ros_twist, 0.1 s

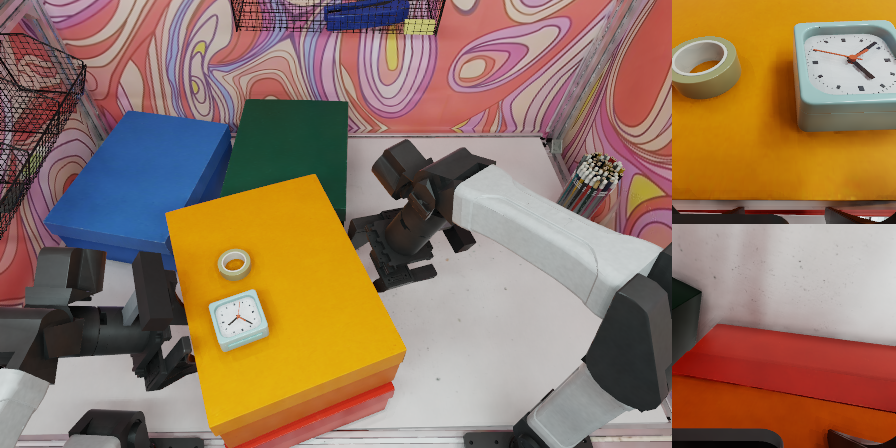R 245 -37 172, 6 32 -94, -91 -36 -18, 71. L 130 203 165, 29 -72 -63, -93 -36 -1, 70. Camera -110 3 768, 60 -1 -80, -2 -100 1

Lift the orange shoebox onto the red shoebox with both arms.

right_twist: {linear: {x: 0.014, y: -0.018, z: -0.045}, angular: {x: 0.02, y: 0.05, z: 0.01}}
right_gripper: {position: 0.071}
left_twist: {linear: {x: 0.002, y: 0.018, z: -0.049}, angular: {x: 0.12, y: 0.05, z: 0.04}}
left_gripper: {position: 0.071}
